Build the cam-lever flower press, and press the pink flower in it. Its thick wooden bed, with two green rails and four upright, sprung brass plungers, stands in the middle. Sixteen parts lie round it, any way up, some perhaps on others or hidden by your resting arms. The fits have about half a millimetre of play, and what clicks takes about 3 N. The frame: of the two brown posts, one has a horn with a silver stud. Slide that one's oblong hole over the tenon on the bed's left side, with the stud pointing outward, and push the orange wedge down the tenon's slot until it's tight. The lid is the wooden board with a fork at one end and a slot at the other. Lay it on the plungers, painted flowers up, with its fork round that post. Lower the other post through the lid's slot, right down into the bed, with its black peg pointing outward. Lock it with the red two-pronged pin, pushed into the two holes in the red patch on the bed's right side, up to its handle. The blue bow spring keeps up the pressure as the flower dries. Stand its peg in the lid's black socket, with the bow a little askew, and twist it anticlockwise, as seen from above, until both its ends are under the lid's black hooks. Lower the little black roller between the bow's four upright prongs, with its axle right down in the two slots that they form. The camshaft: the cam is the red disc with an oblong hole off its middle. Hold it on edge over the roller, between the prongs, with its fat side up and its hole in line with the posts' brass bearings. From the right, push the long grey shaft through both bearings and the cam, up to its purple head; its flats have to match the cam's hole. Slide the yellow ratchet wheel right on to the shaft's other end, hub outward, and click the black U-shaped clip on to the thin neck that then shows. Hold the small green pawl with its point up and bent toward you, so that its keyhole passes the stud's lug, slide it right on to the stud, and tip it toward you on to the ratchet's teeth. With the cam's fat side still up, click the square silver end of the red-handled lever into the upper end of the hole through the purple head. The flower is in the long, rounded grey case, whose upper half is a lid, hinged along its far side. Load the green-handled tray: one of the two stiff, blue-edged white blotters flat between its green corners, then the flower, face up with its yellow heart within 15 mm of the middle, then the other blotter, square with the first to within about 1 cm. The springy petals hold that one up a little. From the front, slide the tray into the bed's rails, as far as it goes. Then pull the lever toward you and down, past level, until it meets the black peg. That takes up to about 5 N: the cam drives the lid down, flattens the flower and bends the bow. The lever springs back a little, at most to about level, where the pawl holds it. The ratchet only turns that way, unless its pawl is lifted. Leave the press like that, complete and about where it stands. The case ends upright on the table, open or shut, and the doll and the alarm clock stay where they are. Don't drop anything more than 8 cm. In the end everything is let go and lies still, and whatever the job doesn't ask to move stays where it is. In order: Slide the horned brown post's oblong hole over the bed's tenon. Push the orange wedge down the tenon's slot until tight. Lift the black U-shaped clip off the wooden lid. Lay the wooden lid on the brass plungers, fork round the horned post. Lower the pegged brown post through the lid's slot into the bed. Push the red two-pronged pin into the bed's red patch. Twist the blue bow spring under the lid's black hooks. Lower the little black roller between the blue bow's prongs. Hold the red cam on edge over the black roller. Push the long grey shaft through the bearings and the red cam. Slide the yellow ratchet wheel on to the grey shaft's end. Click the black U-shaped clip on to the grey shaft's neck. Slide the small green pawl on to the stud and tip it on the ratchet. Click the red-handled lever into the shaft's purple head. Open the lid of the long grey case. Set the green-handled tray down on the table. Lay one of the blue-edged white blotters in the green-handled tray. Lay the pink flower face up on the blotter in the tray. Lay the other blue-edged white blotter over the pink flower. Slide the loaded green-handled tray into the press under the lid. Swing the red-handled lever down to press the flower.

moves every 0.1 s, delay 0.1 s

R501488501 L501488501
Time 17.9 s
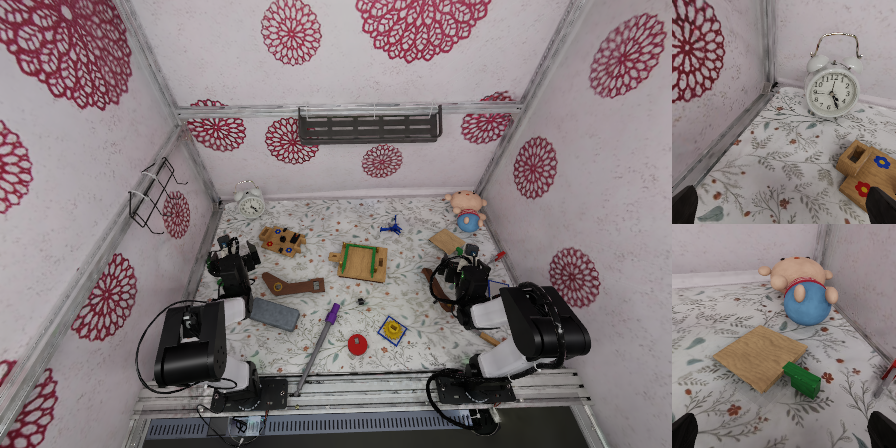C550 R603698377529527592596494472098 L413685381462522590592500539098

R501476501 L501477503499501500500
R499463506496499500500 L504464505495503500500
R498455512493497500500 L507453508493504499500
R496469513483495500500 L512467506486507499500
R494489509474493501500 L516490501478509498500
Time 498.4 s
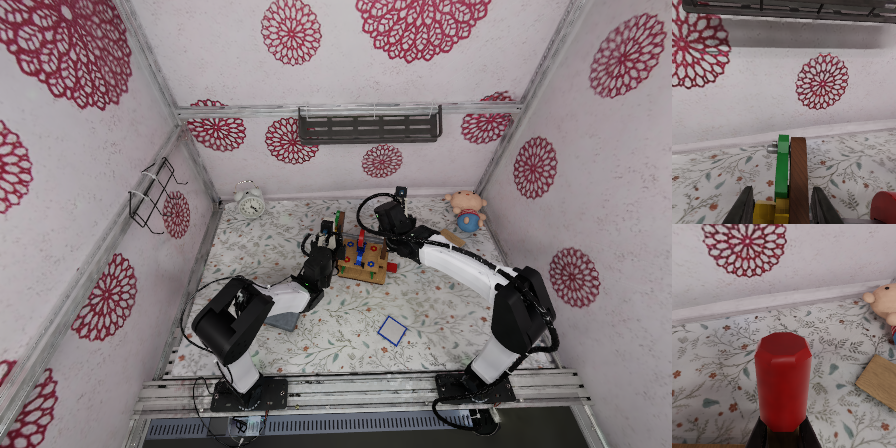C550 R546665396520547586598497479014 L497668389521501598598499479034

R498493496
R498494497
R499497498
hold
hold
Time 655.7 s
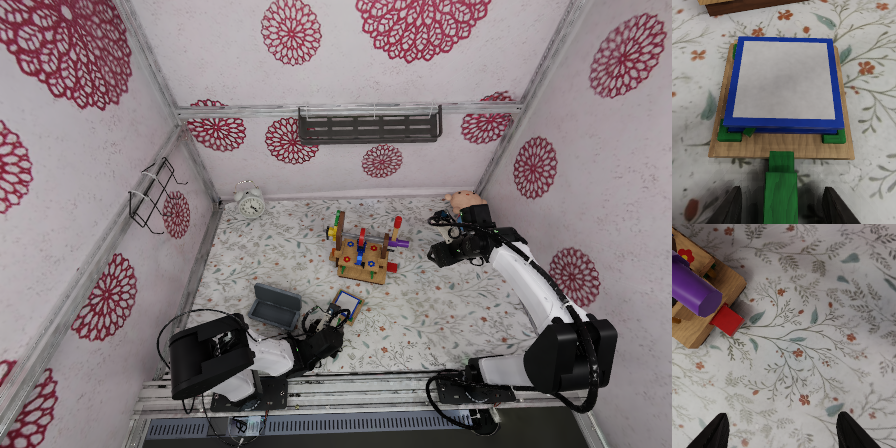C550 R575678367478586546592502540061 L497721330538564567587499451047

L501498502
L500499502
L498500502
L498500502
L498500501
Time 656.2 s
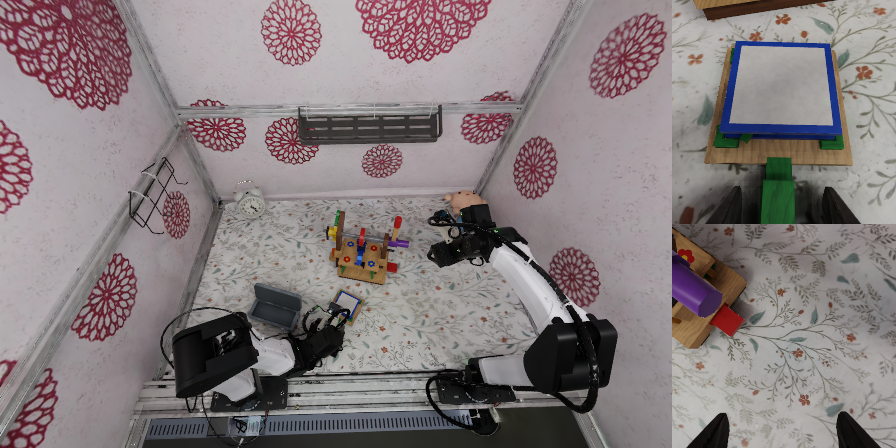C550 R575678367478586546592502540061 L498721331539563567587499451047

hold
hold
hold
L500500500500500500460
L500500500500500500460
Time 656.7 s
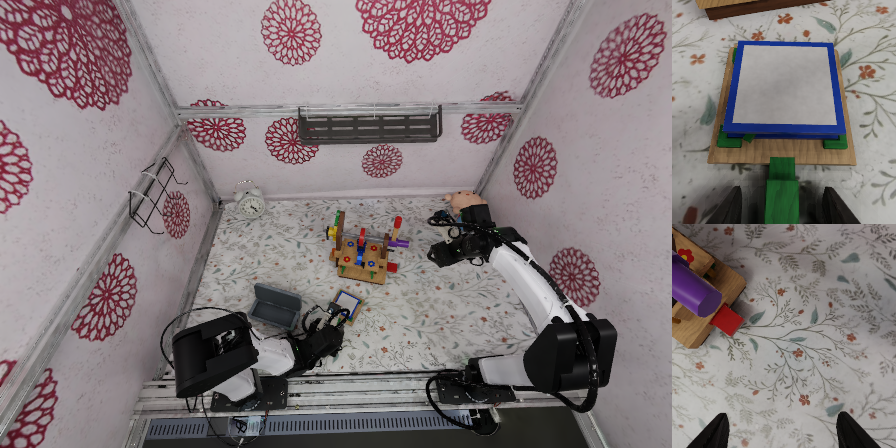C550 R575678367478586546592502540061 L498721331538563567587499451027

L500500500500500500473
L500500500500500500485
L500500500500500500485
L500500500500500500485
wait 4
L501487499
L503474499
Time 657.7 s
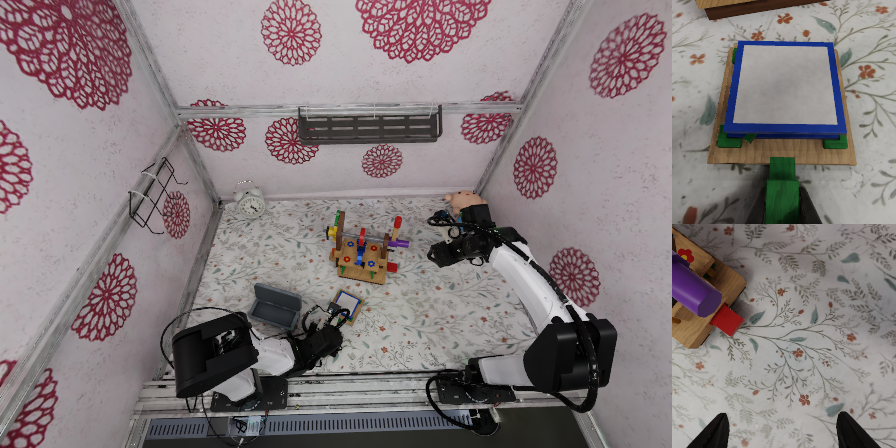C550 R575678367478586546592502540061 L497721330538564567587499451016

L512461501500496500490
L523453504500491499490
L527466507500487500490
L521483506500484502490
L508499506499485504490
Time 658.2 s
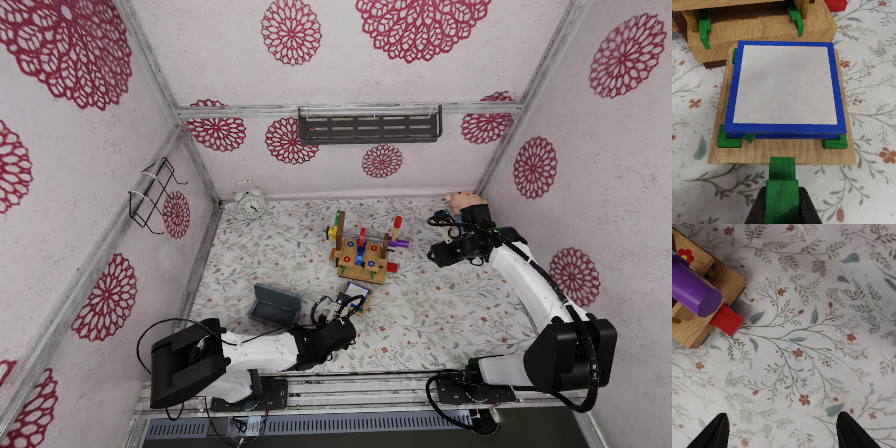C550 R575678367478586546592502540061 L507707332536563569590496456016

L499504509500488503490
L497500514502491500490
L501497516503493499490
L503495515504494498490
L506491515504495497490
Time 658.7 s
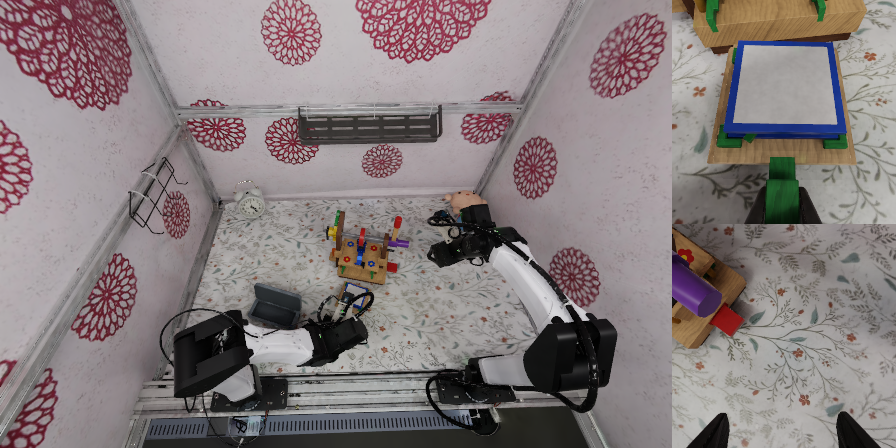C550 R575678367478586546592502540061 L505712334526567569593501464016

L507488515504496496490
L507488517504496496490
L507489516504497496490
L508490514504499497490
L509490511504500497490
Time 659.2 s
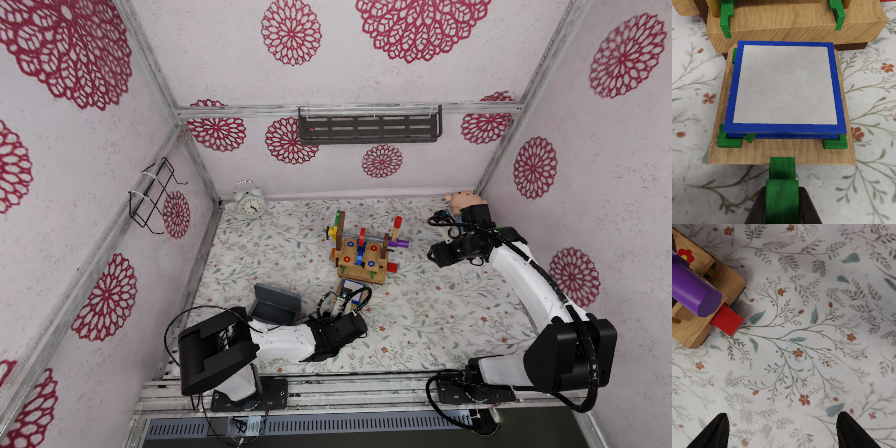C550 R575678367478586546592502540061 L505712338524566571594501467016

L510490508503500497490
L509491506503500497490
L509491505502500497490
L509491505502500497490
L508492505502499497490
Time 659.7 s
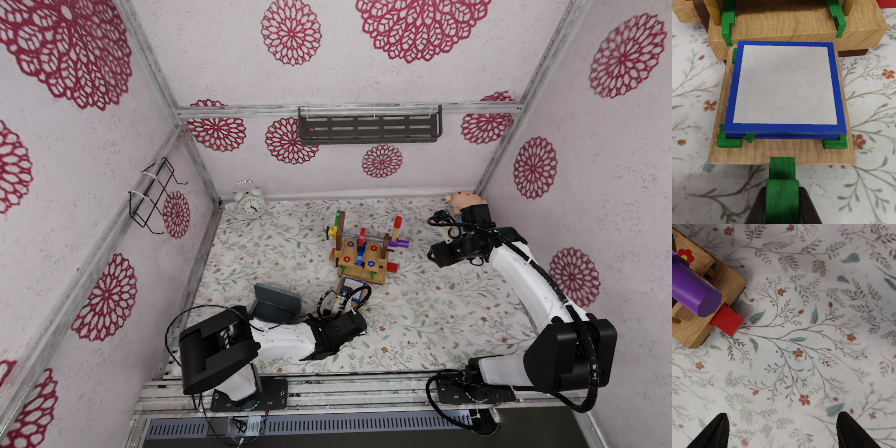C550 R575678367478586546592502540061 L505711338525565571594501466016

L507492504502499497490
L505495503
L502497502
hold
hold
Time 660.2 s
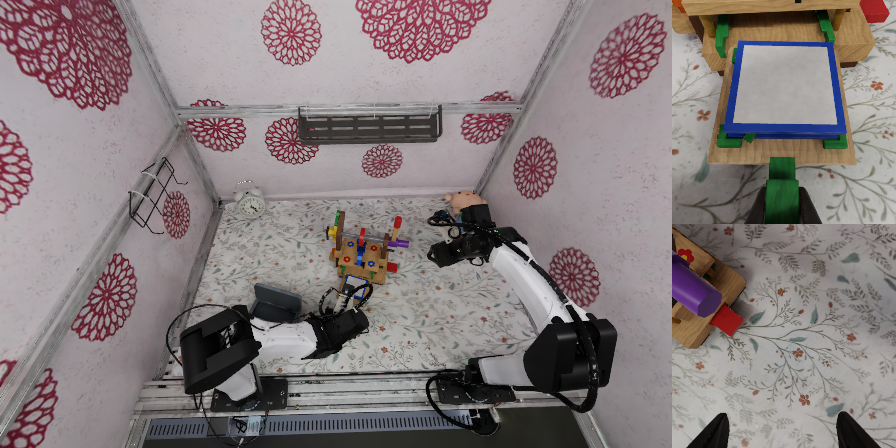C550 R575678367478586546592502540061 L507710339527564572594499466016

hold
L499499503
L499499505
L498501506
L496502506
L496504505
L495505504
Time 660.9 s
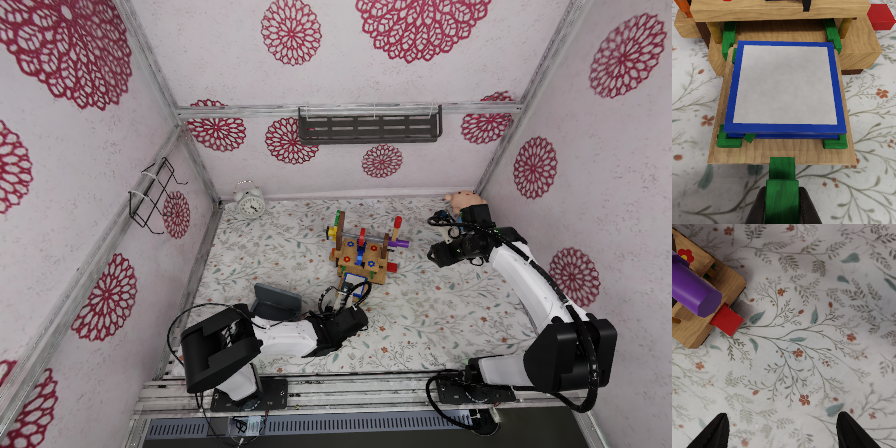C550 R575678367478586546592502540061 L507709342526563573595498468016

L495507502
L495507499
L496508496499502502490
L495509495499502502490
L495509495498502502490
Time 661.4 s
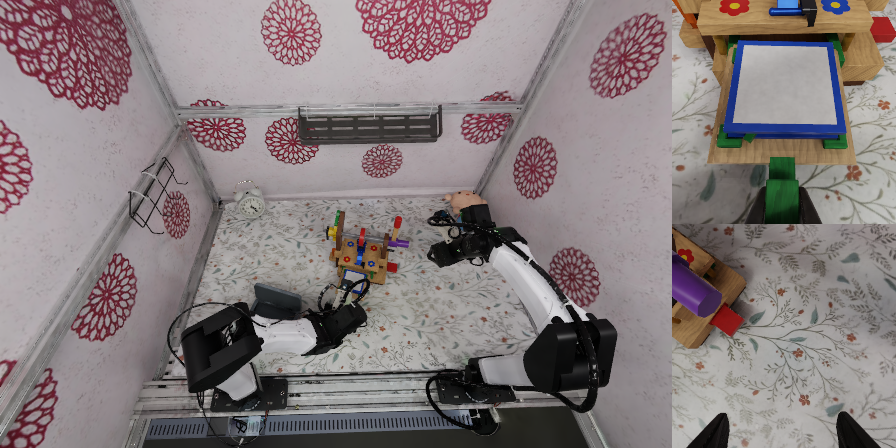C550 R575678367478586546592502540061 L507708343526561575595497469016

L494509495498502503490
L496507496498502502490
L498505497
L498505497
L498504497
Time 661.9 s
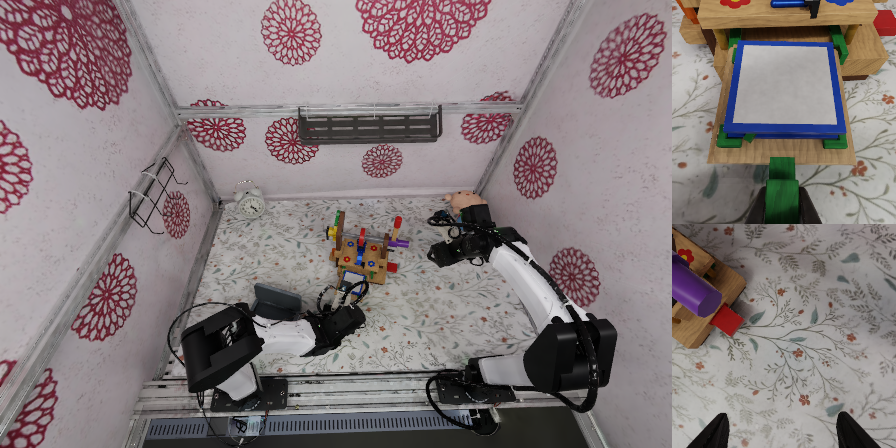C550 R575678367478586546592502540061 L506710343526562574595499468016

L499504497
L499504497
L499504497
L498503498
L498503498
L498503498
L498503498
L498503498
L498503498
L498503498
L498503498
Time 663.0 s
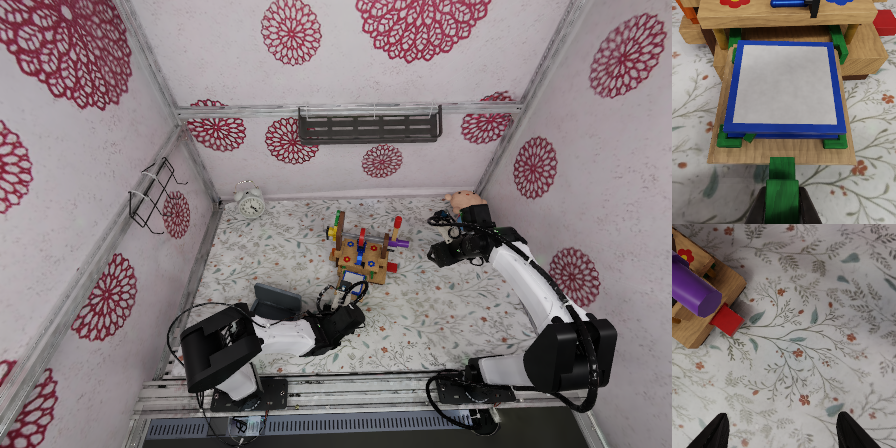C550 R575678367478586546592502540061 L506710343526562574595498468016

L498503498
L499503498
L499502498
L499502498
L501501496
L503500493
L504499491
L503499492500500501490
L505498492
L506496492
L507495492
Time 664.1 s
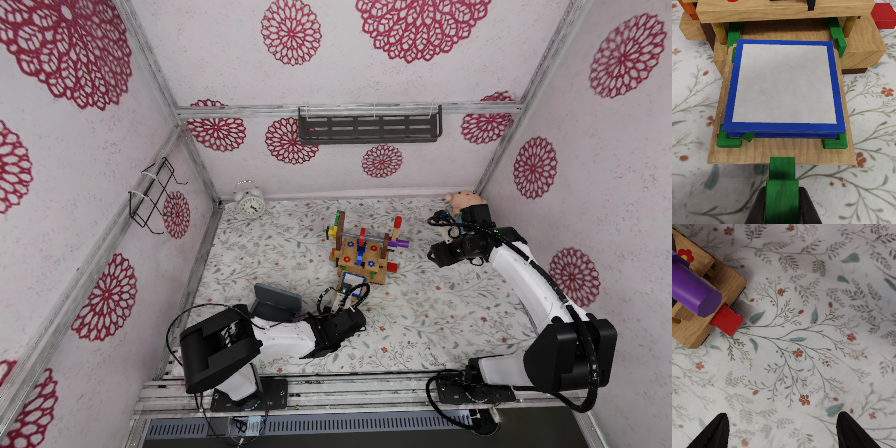C550 R575678367478586546592502540061 L506710341525562574595501467016

L507495494
L508490500502499496490
L511483508506498493490
L512480510507497492490
L512479511508497492490
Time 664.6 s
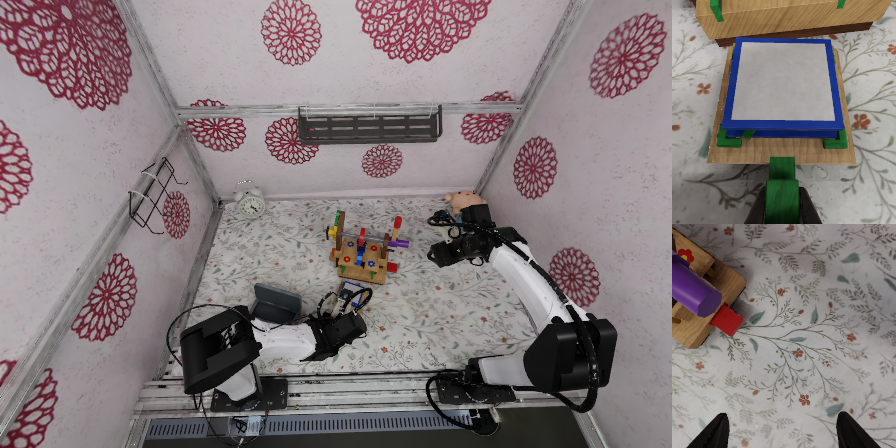C550 R575678367478586546592502540061 L504715336524570567593502464016

L512478512509497492490
L512478512509497493490
L511480511508497493490
L509483509507497495490
L508486507505498496490
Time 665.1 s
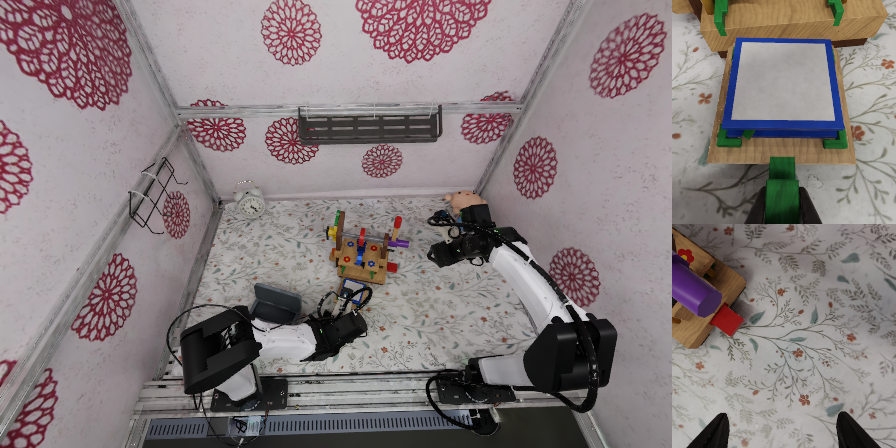C550 R575678367478586546592502540061 L506712338525566571594501466016

L505491504503499497490
L502496502
hold
L499502499
L499502499
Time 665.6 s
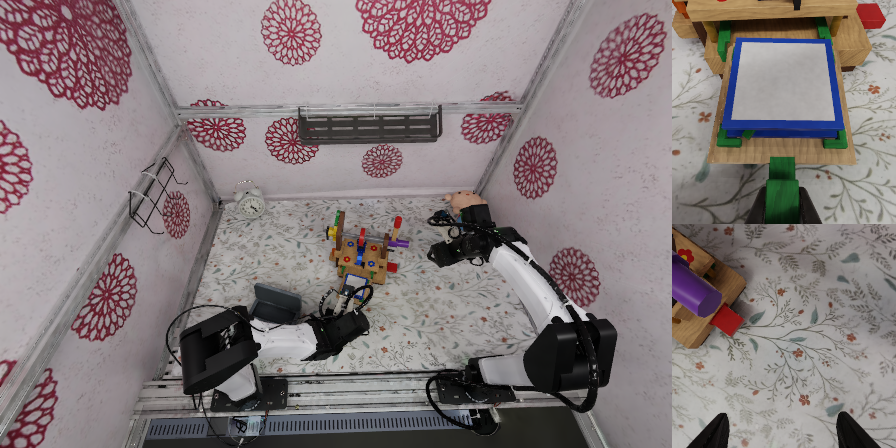C550 R575678367478586546592502540061 L508709339526562573594499467016

L499502499
L499502499
L499502499
L499502499
L499502499
L499502499
L499502499
L499502499
L499502499
L499502499
L498503500498500501490
L497503500497500501490
L497503500497500501490
L498502500
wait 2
L500499502
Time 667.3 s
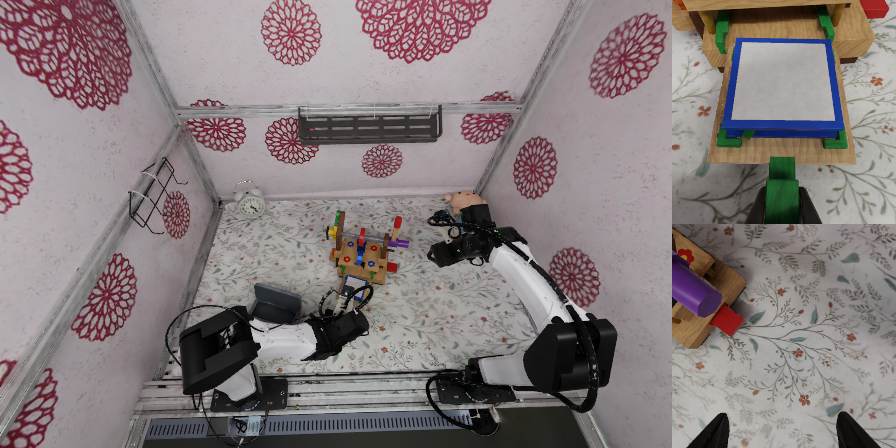C550 R575678367478586546592502540061 L507710338526565572594500466016

L500499502
L500499502
L501498501
L501498501
L501498501
L502498501
L502499501
hold
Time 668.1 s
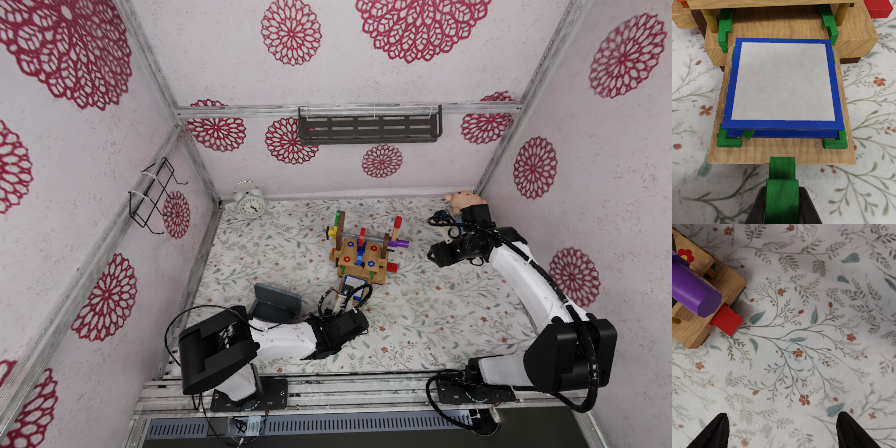C550 R575678367478586546592502540061 L507710339526565572594499467016

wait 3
L500501502
L500501505
L499502507
L499503507
L499505506
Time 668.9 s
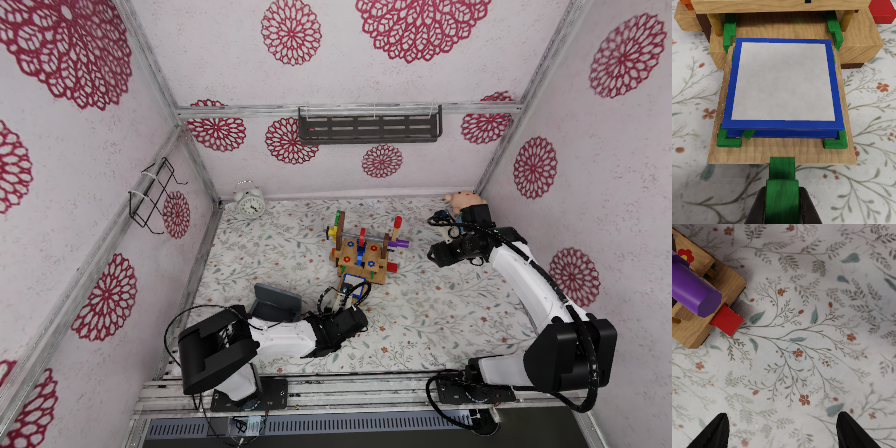C550 R575678367478586546592502540061 L506710340526565572595498468016

L497507506
L496507504
L496509502
L496510499500502503490
L496510498500502503490
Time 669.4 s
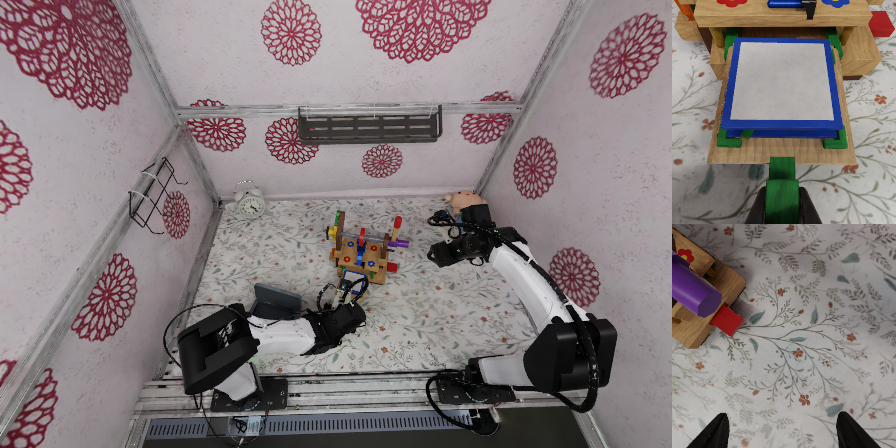C550 R575678367478586546592502540061 L507709342527563572595495468016

L495511498500502503490
L494511498500501504490
L495510498499501503490
L496508498499501503490
L496507497499500503490
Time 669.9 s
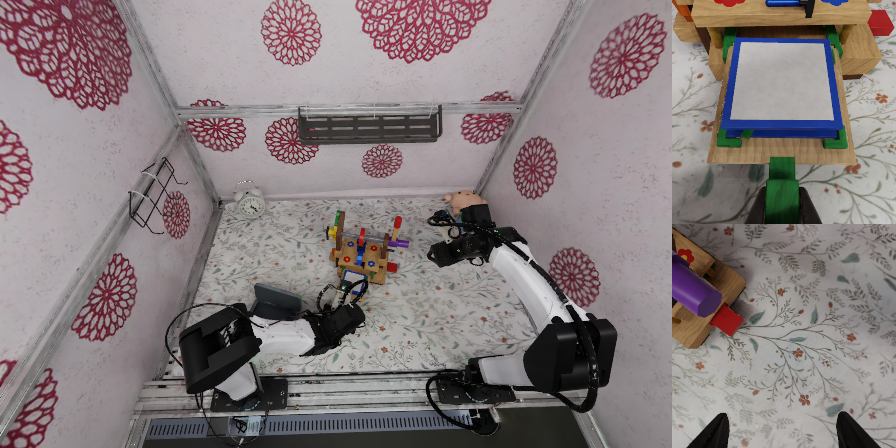C550 R575678367478586546592502540061 L507709343528562573594496467016

L496507497498500503490
L496506497498500502490
L496506497498500502490
L496506497
L497506497
L497505497
L497505497
L497505497
L497505497
L497504498
L498504498
L498504498
L498504498
L498504498
L498504498
L498504498
L497503498
L499502496
L500501493
L502500491
L501499493499500501490
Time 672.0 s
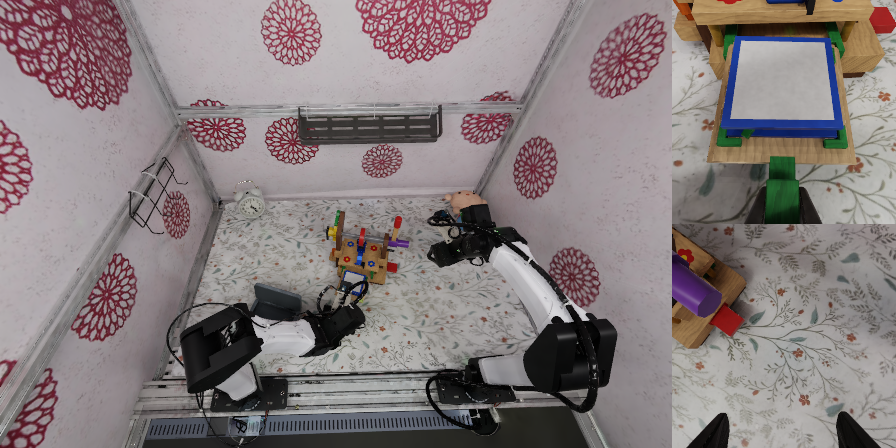C550 R575678367478586546592502540061 L506710342526562574595498468016

L504497493
L506496492
L506495492
L507494494
L512485502503501495490
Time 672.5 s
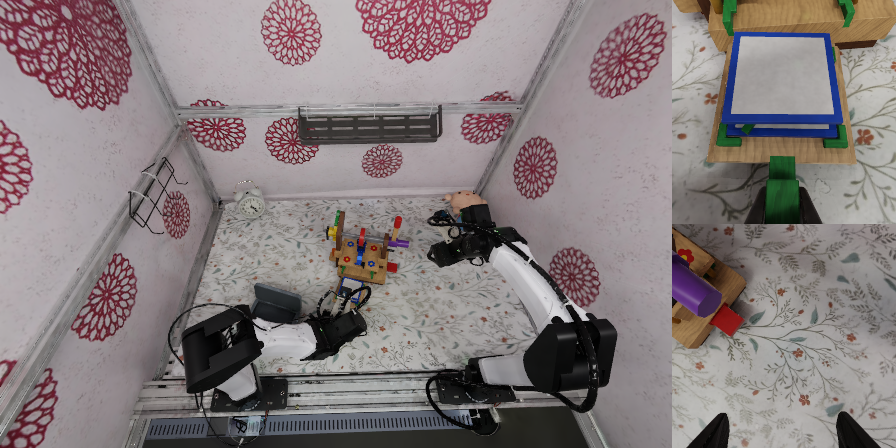C550 R575678367478586546592502540061 L502716336520571568594504467016

L520474509507501490490
L523470512509501488490
L524469513509501488490
L524469513509501488490
L523470512509501489490
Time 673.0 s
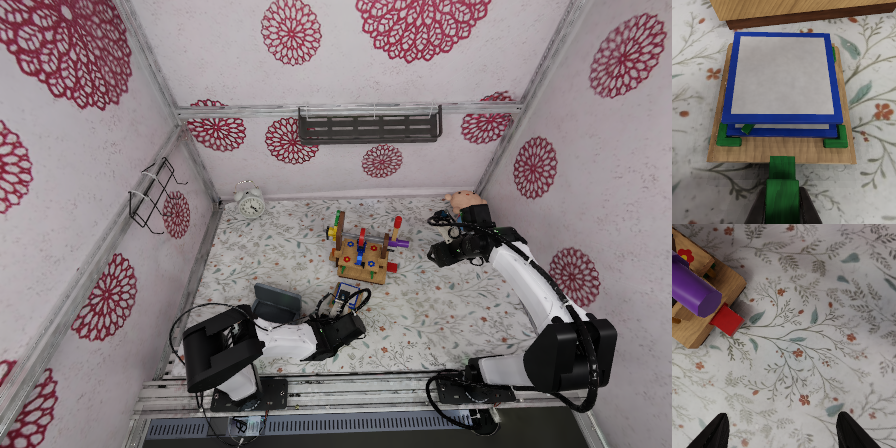C550 R575678367478586546592502540061 L502716336520572567594504467016

L520473511508500490490
L514481508506500493490
L507490505504500496490
L502497503
hold
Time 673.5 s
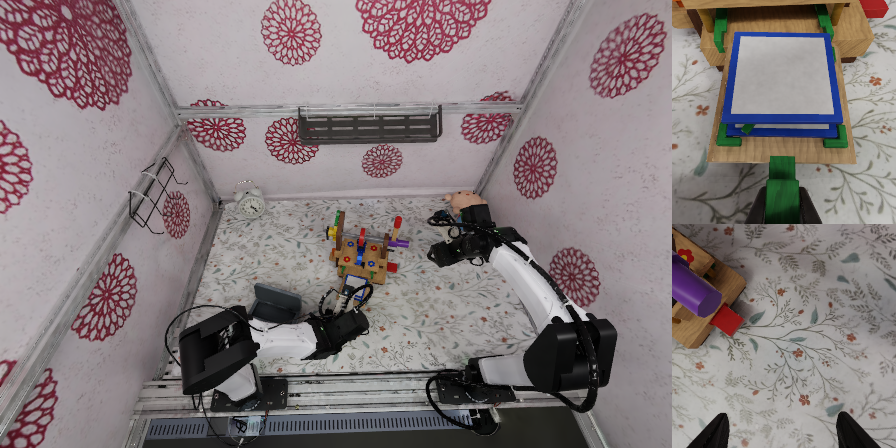C550 R575678367478586546592502540061 L508709339527564572594498466016

hold
L498502499
L497503499
L497503499
L497503499
L498503499
L498503499
L498503499
L498502499
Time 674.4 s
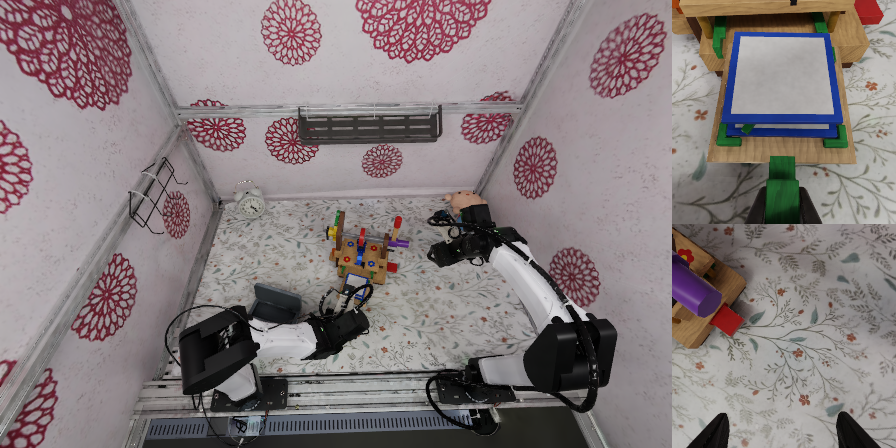C550 R575678367478586546592502540061 L508709339527564572594498466016

L499502499
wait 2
L498500501499499500490
L497500503497498500490
L498500502
hold
L502498501
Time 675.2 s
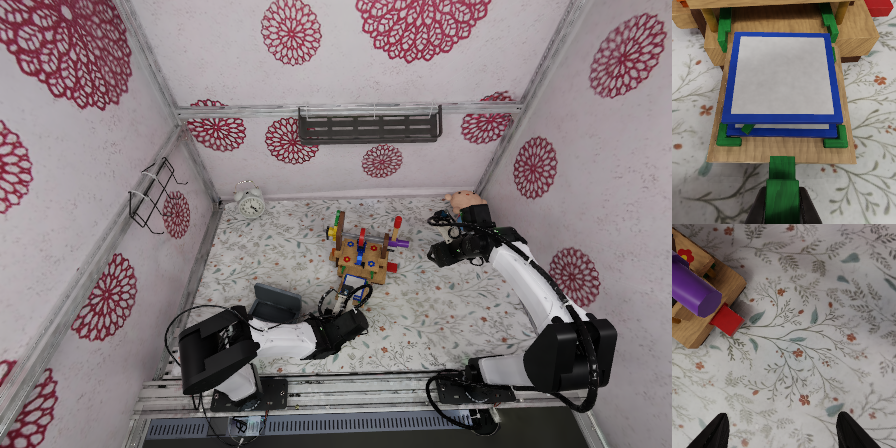C550 R575678367478586546592502540061 L506710339525565571594500467016

L503497501
L504497502
L504496502
L504496502
L503497501
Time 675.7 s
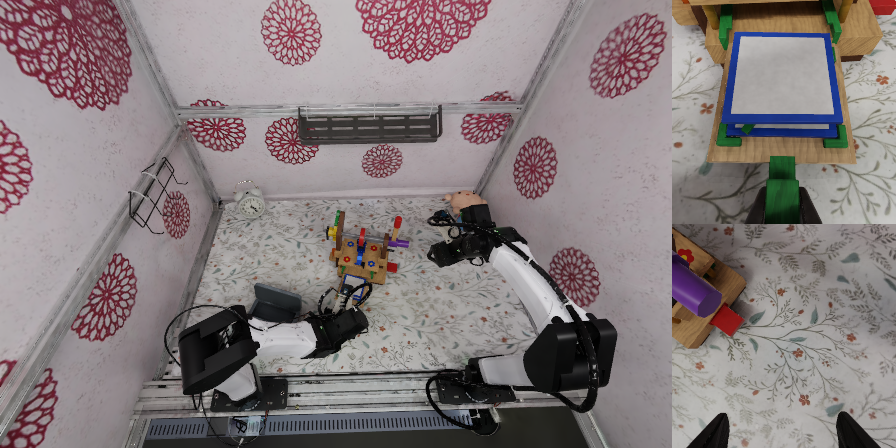C550 R575678367478586546592502540061 L507710339526566571594498467016

L501499500
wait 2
L500500503
L500500505
L500501506
L500502506
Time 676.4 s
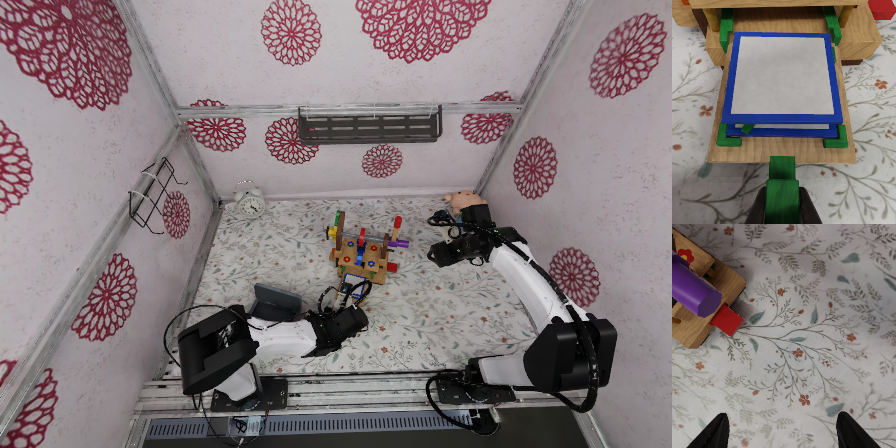C550 R575678367478586546592502540061 L506710340525566570595497469016

L499504506501502501490
L498505507
L497505505
L496506503
L496508501502501503490
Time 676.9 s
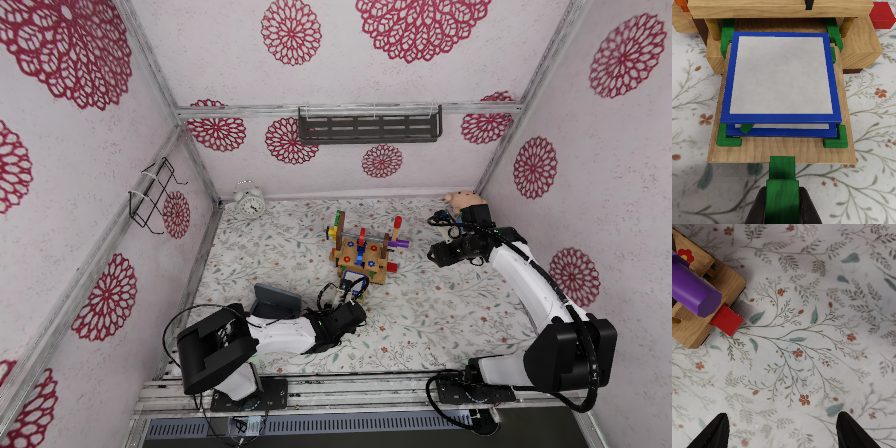C550 R575678367478586546592502540061 L507709342527566570595495468016

L496508500501501503490
L495509499501500503490
L494509499501500503490
L495509499501500503490
L496506500501500503490
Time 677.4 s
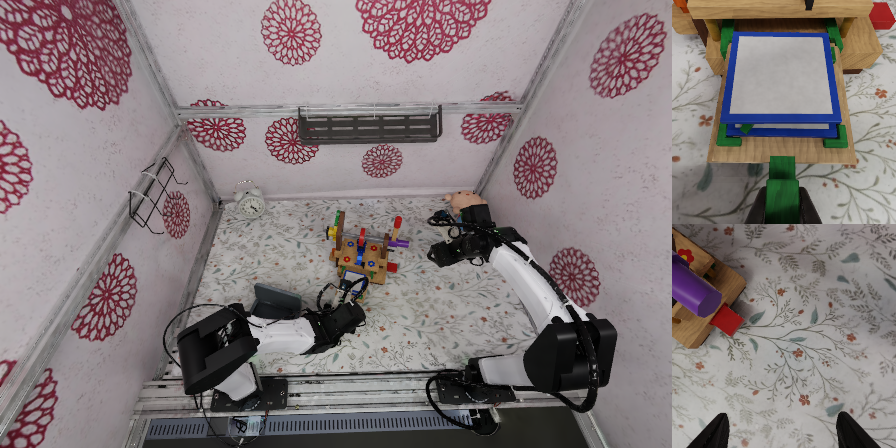C550 R575678367478586546592502540061 L507710342528565571594496467016

L496504500
L497502500
L497502500
L497502500
L497501500
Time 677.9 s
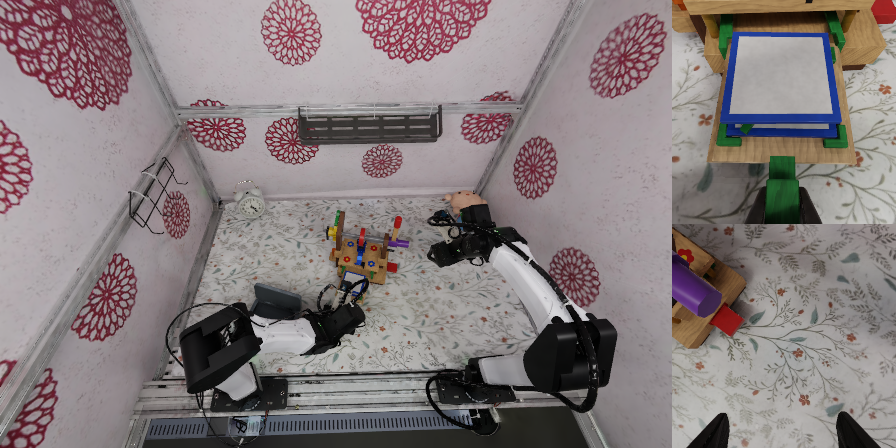C550 R575678367478586546592502540061 L506711342527565571594497466016

L497501500
L497501500
L497501500
L497501500
L498501500
L498501500
L498501500
L498501500
L498501500
L498501500
L498501500
L498501500
L499501502
L500501505
L503501504499498500490
L506500504
L508499504499495499490
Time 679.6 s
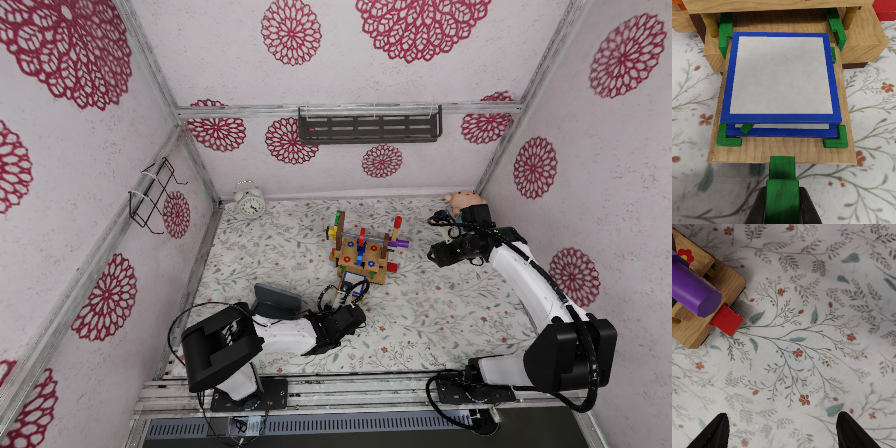C550 R575678367478586546592502540061 L507711342526565571594499467016

L509499503499494499490
L510500503499494499490
L510500502499494499490
L508500502499496499490
L505499501
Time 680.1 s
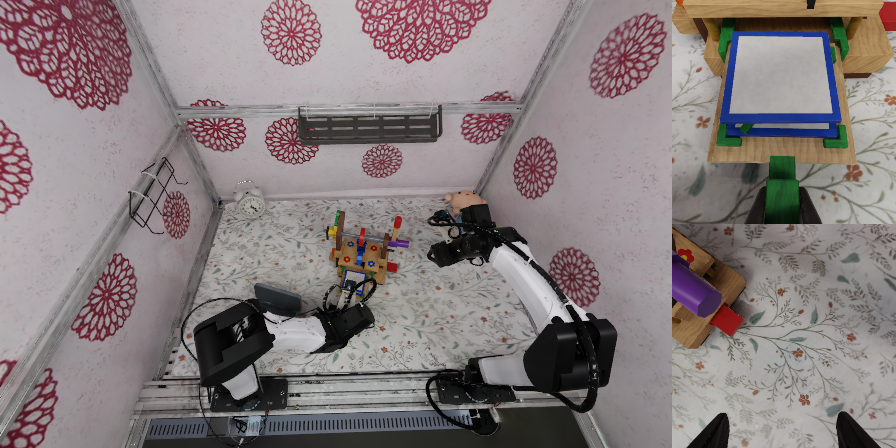C550 R575678367478586546592502540061 L509711343520565574597500474016

L504499500
L504499500
L504499500
L504499500
L503500500
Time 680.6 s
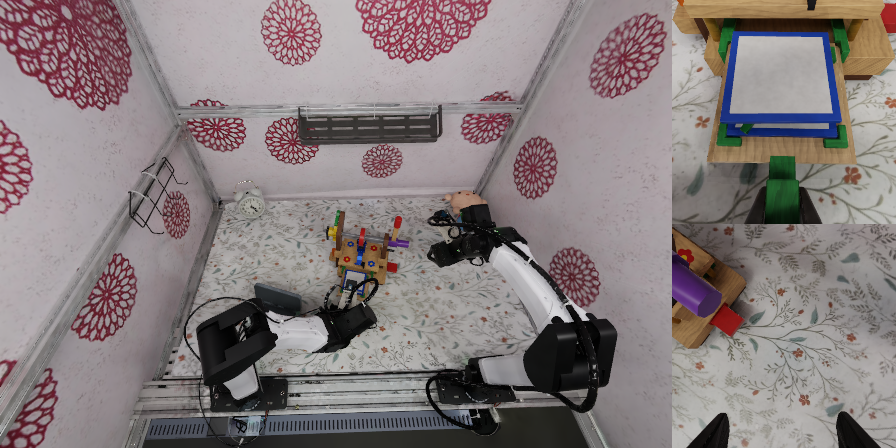C550 R575678367478586546592502540061 L509711343519565574597500475016

L503500500
L503500500
L503500500
L502500500
L502500500
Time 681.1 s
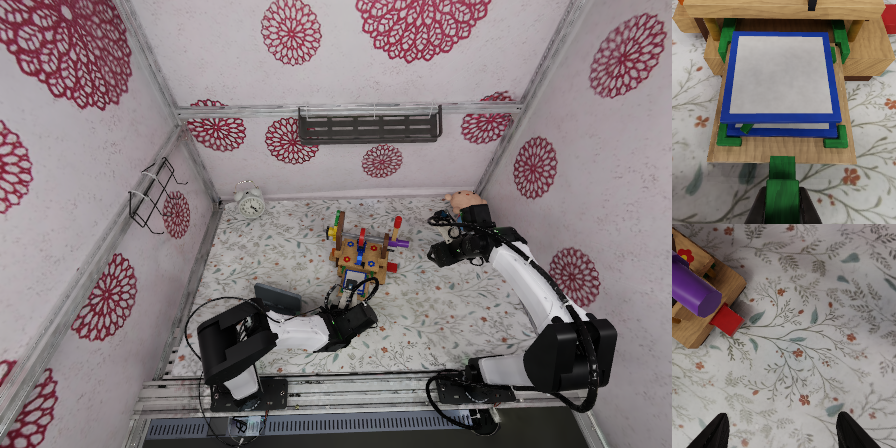C550 R575678367478586546592502540061 L509711343519565573597499475016

L502500500
L502500500
L502500500
hold
L502500500
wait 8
L502500502
L502500505
L502499508500499500490
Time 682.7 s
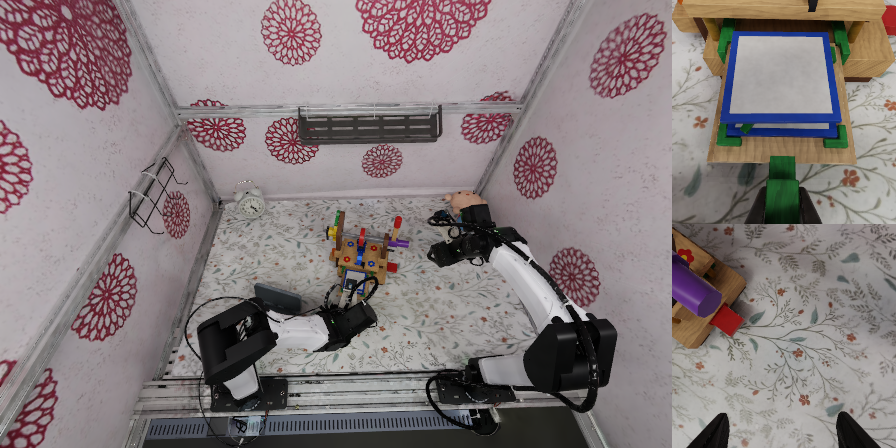C550 R575678367478586546592502540061 L510711344520565573597498475016

L501499507
L502499507
L502500507
L502500508
L502500508
